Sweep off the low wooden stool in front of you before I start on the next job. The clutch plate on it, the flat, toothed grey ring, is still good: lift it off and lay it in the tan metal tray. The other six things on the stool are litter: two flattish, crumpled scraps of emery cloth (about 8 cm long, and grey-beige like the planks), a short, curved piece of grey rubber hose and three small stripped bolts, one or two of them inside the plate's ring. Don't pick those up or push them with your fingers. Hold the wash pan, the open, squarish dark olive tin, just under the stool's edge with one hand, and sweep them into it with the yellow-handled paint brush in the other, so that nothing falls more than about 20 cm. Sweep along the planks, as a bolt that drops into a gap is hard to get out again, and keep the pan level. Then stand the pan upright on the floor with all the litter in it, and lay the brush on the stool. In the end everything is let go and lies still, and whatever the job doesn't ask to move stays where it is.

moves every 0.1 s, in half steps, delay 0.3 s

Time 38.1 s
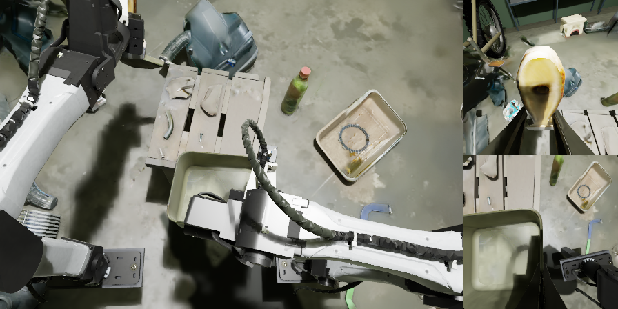C570 R519650281512590542598495482003 L453628370500548588599513492039

R470484485516510514497 L555452524521492494490
R481492494516510514497 L545448523521492494490
R481498494514506515497 L545446525523492491490
R479504494513504513497 L551450521521494492490
R482500500513504513497 L538452520519494492490
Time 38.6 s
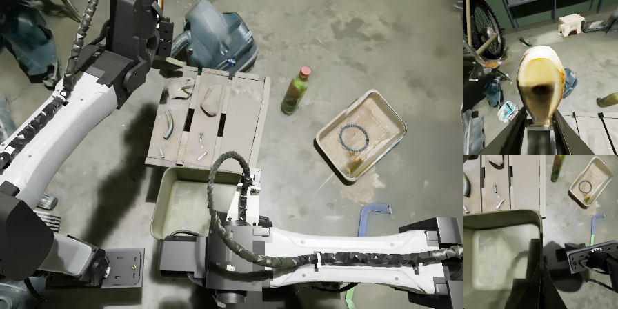C570 R512652273513589544598496479003 L465629371499548588599515493039

R484498504513504513497 L530450521519494492490
R489498507511502513497 L524450519519494492490
R491498509511502513497 L524452519519494492490
R491496509511500513497 L528456519517496492490
R489494509511500513497 L528456519517496494490
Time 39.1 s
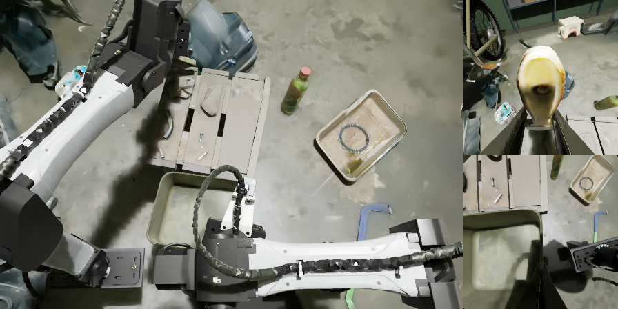C570 R510656270514588545597496477003 L473629371499546589599515494039

R489494509511500513497 L528456519517496494490
R491492509511500513497 L524456517517496492490
R491488509511500511497 L518456516517496492490
R491482509511500511497 L512454517517496492490
R491478511511500511497 L510454517517496492490
